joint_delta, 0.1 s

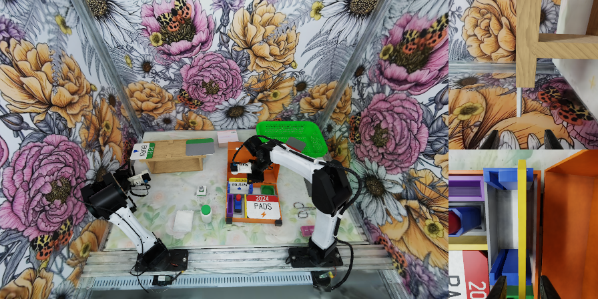R joints 32 108 86 -59 -12 -54, 312 -64 109, 2 27 -96, 100 -6 1, 31. L joints 43 116 33 80 41 90, 390 509 126, 100 2 -3, -3 -3 -100, 41. Camera -155 65 881, 65 -2 -76, -2 -100 0

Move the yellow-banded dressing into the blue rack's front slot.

R501507500502501504499 L500500500500500500501
